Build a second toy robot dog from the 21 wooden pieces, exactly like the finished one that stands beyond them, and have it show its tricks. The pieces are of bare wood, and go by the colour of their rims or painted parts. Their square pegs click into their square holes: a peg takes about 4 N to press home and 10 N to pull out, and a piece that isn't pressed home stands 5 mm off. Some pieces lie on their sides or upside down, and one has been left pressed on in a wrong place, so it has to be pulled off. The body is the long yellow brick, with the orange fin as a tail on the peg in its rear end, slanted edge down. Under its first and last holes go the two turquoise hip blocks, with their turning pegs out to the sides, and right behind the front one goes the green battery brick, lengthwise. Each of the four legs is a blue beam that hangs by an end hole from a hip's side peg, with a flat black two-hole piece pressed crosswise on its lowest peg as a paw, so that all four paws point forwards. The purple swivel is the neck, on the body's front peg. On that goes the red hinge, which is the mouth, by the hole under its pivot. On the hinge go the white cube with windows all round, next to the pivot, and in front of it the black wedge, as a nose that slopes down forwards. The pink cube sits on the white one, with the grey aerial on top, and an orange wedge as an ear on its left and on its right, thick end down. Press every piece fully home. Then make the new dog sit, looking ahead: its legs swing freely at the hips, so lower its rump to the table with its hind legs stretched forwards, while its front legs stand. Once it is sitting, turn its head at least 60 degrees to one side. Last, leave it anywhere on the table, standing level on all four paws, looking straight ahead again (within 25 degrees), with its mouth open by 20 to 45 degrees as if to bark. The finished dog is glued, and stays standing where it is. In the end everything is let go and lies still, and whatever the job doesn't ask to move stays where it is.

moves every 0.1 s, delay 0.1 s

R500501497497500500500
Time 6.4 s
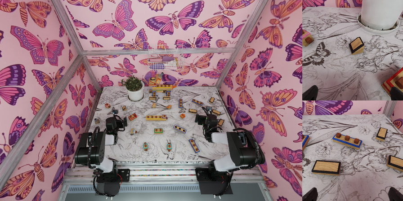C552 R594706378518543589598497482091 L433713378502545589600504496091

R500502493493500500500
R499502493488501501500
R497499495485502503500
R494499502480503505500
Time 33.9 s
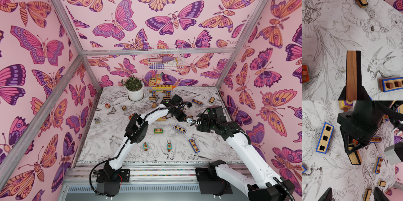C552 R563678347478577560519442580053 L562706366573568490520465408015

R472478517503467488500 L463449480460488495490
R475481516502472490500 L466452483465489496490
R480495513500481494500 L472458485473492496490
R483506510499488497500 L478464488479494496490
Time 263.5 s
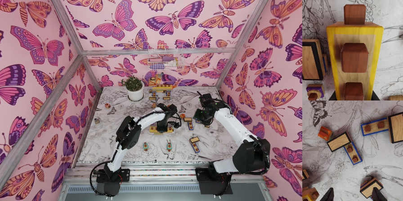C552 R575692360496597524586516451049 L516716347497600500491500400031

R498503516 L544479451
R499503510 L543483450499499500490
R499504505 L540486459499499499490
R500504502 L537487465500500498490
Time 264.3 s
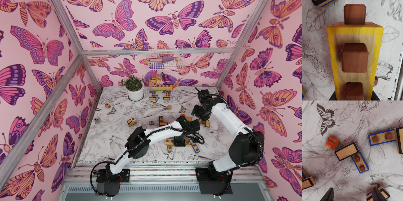C552 R574692366496597525586517451049 L540711323501600502484503401031

R500504500 L498506500
R500503500 L499506500
L499507500
L499507500
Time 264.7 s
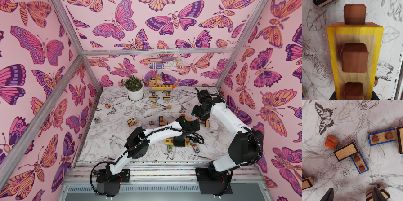C552 R574693367496597524586516451049 L540711323501600503484503401031

L499507500
L499506500
L499507500
L499507500
L499507500
L499506500
L499507500
L499507500
L499507500
L502504494498498502490
L506501487498497502490
L510503485498498501490
L514505483
L515507482497500499490
L514509483496500499490
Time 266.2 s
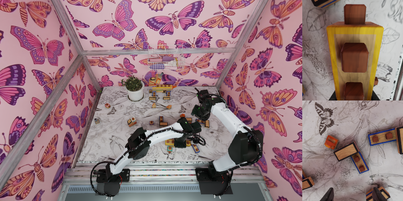C552 R574693367496597524586516451049 L540711322499600506486505401031

L512512485495499499490
L510515485494499499490
L510515486493499499490
L510515485493500499490
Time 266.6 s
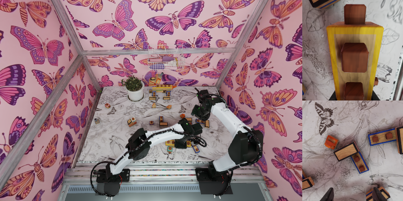C552 R574693367496597524586516451049 L541711322499600507486507401031

L510515485493500499490
L510515486493500498490
L510515485493500498490
L510515485493500499490
L510515485493500499490
L510515485493500499490
L510515485493500499490
L510515485493500499490
L510515485493500499490
L510515485493500499490
L510515485493500499490
L500500500500500500490
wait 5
R507500500499503500500
R514500500499505500500
R527500501499509500500 L497493498499500501490
R535500500499512500500 L493486496498500503490
R540500500499514500500 L497469500499501499490
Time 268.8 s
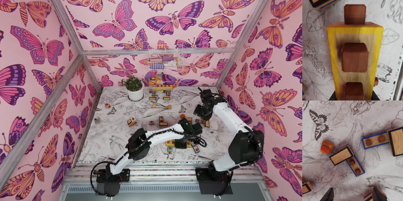C552 R578693367497597524583516447049 L541711322499600507486507401031

R540500499499514500500 L502452503500501495490
R532500498499511500500 L510444512500501490490
R525500498499509500500 L513445519500502489490
R515500498499505500500 L510482523497502496490
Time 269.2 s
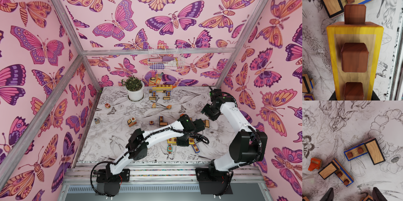C552 R594693367502597524573515433049 L545699323506599508486509401031

R509500499499503500500 L505520526494501504490
R504499499 L499547520492501510490
R501499499 L499554514492501511490
R501498499 L499532506495502506490
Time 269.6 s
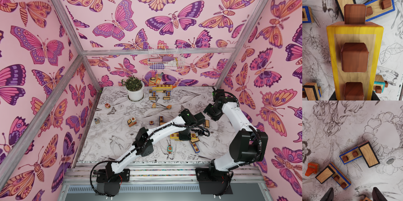C552 R597693367503597524570515430049 L548707331504600504487505401031

R500498499 L502509504
L501492503500502497490
L499490502500501497490
L497488501
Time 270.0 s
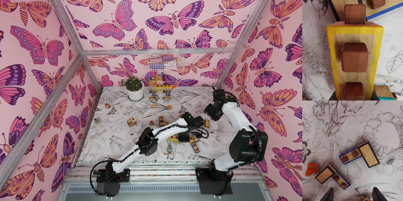C552 R597693367503597524570515430049 L548716332498600501487501401031

L498483502500501497490
R500498500 L501478503501501495490
R500498501 L501477503501501495490
R500498502 L501477503501501495490
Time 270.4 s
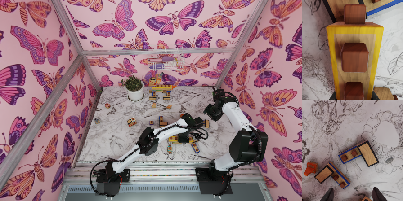C552 R597693367503597523570515430049 L547719331496600500486499401031

R500498501 L500477503501501495490
R500499501 L500478503501501496490
L500480503501501497490
L499488502
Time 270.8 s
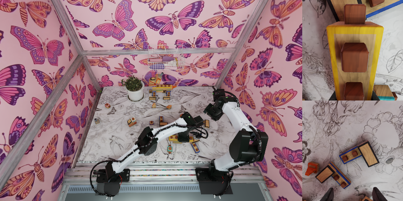C552 R597693367503597523570515430049 L548715332499600501486500401031

L499496500
L497502498
L499502499
hold
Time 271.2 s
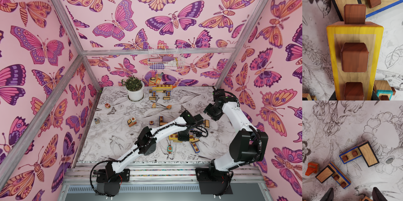C552 R597693367503597523570515430049 L547713332500600501485501401031

hold
L501502500
L501502500
L501502500
L501502500
L501502500
L501502500
L501502500
L505499489501500498490
L508497478
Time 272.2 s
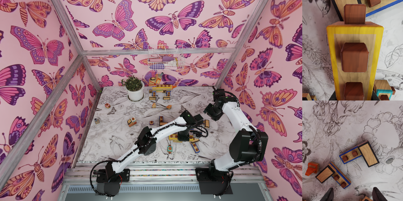C552 R597693367503597523570515430049 L547713332500600501485501401031

L507495472501500497490
L509490468502501496490
L504491471502500496490
L500494477502499495490
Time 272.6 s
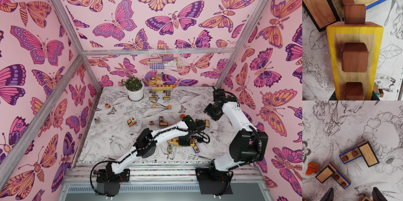C552 R597693367503597523570515430049 L548714323500600501482501402031

L495500482501498497490
L493503484501499497490
L495504490501499497490
L495505492501499497490
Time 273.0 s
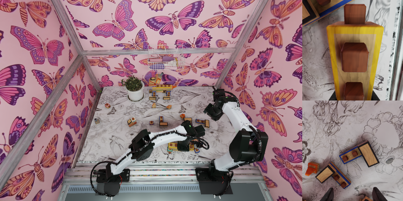C552 R597693367503597523570515430049 L545714317500600501481501402031

L489506494501498498490
L482509496500498500490
L485506498
L494503499
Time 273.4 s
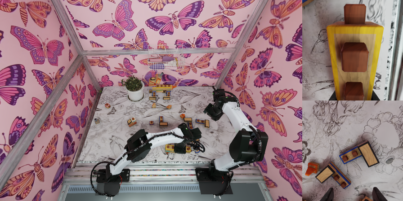C552 R597693367503597523570515430049 L540717315500600501481500402031

hold
hold
hold
L500494500
L501488500
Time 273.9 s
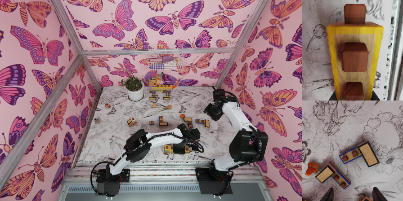C552 R597693367503597523570515430049 L539718314499600500481500402031

L501486500
L501485500
L501487504
L501490508
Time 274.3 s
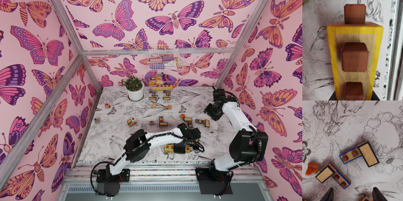C552 R597693367503597523570515430049 L540716315501600501481501402031

L503492519
L505496530
L506502536
L504512535498502506490
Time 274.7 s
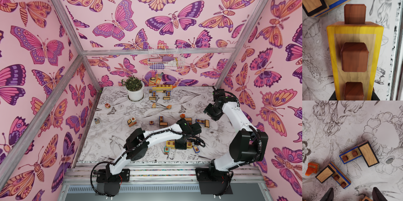C552 R597693367503597523570515430049 L542710319505600502483503401031

L498518520497503508490
L494517506497503508490
L491514497497503507490
L494511497498503506490
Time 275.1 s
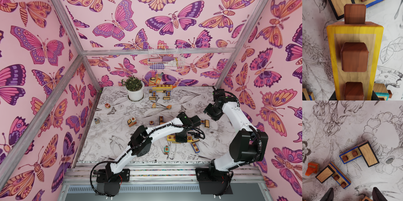C552 R597693367503597523570515430049 L544711329504600503485503401031

L496511498498502505490
L496511498498502504490
L497510499499502503490
L498508499
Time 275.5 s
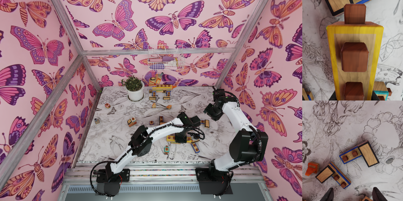C552 R597693367503597523570515430049 L543712329502600501483502401031

L499506499
L498505499
L498504499
L499502500
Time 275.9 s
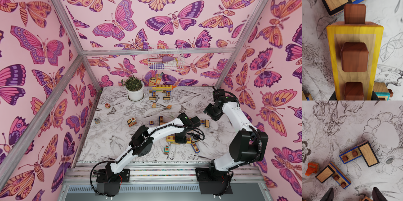C552 R597693367503597523570515430049 L543713329501600501482501402031

hold
hold
hold
L503496488500499499490
L505493477
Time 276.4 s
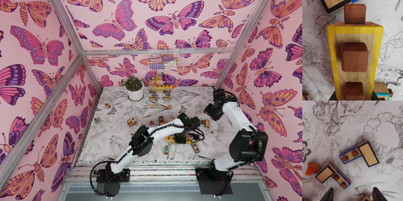C552 R597693367503597523570515430049 L543714328500600501482501402031

L503493469
L502489467501498497490
L499485474502497495490
L500480482503497493490
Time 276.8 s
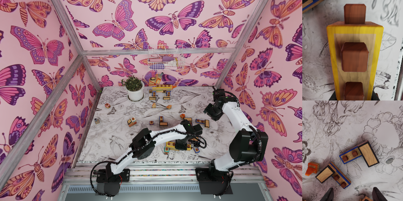C552 R597693367503597523570515430049 L542718320495600499479498402031

L502480490503497492490
L501486493502497493490
L497491498502497495490
L493494500501497497490
